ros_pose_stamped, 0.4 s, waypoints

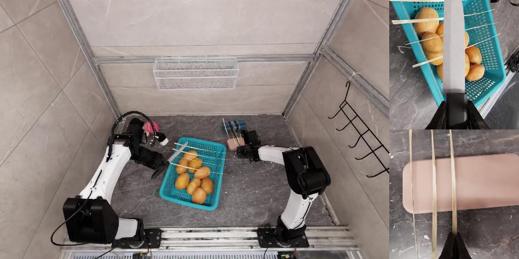R 423 -213 34, 55 4 -83, 9 -100 1, 4. L 250 193 205, 11 -59 -80, -52 -72 46, 24. Camera -133 54 883, 65 1 -76, 0 -100 -1
right_pose: {position: {x: 0.4234, y: -0.2127, z: 0.0345}, orientation: {x: -0.956, y: -0.044, z: -0.289, w: 0.010}}
right_gripper: {position: 0.0043}
left_pose: {position: {x: 0.2499, y: 0.1928, z: 0.2050}, orientation: {x: 0.917, y: -0.242, z: 0.136, w: 0.288}}
left_gripper: {position: 0.0235}

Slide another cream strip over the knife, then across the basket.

right_pose: {position: {x: 0.4174, y: -0.2158, z: 0.0796}, orientation: {x: -0.956, y: -0.048, z: -0.288, w: 0.012}}
right_gripper: {position: 0.0000}
left_pose: {position: {x: 0.2500, y: 0.1935, z: 0.2047}, orientation: {x: 0.917, y: -0.242, z: 0.137, w: 0.287}}
left_gripper: {position: 0.0000}
